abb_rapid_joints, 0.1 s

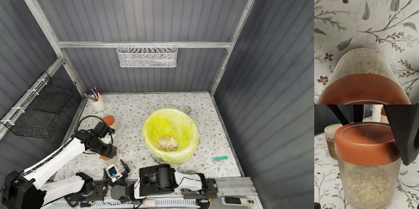R joints 95 135 59 65 63 9, 105 178 60, 85 52 -10, 53 -85 1, 94. L joints -27 64 46 -62 2 -6, 174 212 104, 12 -11 -99, -36 -93 5, 94. Camera -130 -71 883, 65 -1 -76, -2 -100 0
T_ROB_R: MoveAbsJ [94.9,135.2,59.1,64.6,63.2,9.0], vmax, fine, tool0;
T_ROB_R: g_MoveTo 94.2;
T_ROB_L: MoveAbsJ [-27.2,64.1,46.5,-62.1,2.0,-6.0], vmax, fine, tool0;
T_ROB_L: g_MoveTo 93.8;

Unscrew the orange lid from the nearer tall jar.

T_ROB_R: MoveAbsJ [92.3,138.3,63.4,65.6,61.7,6.5], vmax, fine, tool0;
T_ROB_L: MoveAbsJ [-27.5,71.3,53.4,-70.3,-0.1,-15.0], vmax, fine, tool0;
T_ROB_L: g_MoveTo 94.2;
